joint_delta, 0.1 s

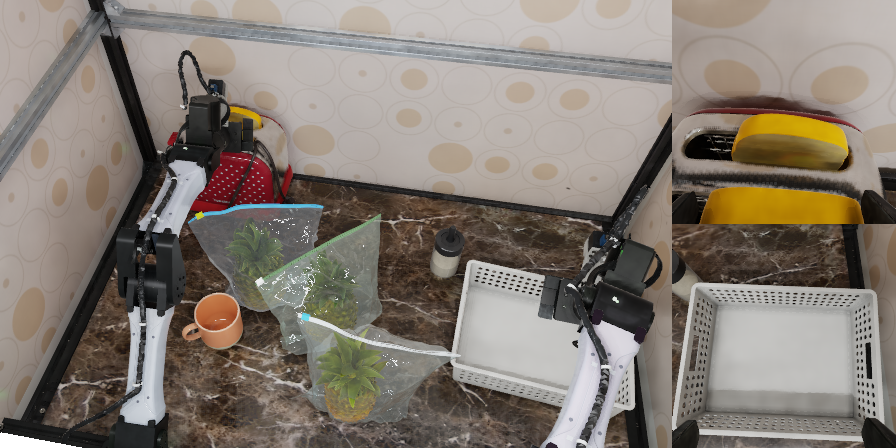R joints -17 75 83 -63 -8 -12, 312 -385 280, 56 -3 -83, -5 -100 0, 93. L joints 2 137 129 -20 -3 -1, 676 327 230, 88 6 -47, 7 -100 -1, 93. Camera -286 -74 1168, 61 10 -79, 17 -99 1

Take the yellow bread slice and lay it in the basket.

R500500500500500500501 L500495491517501497500
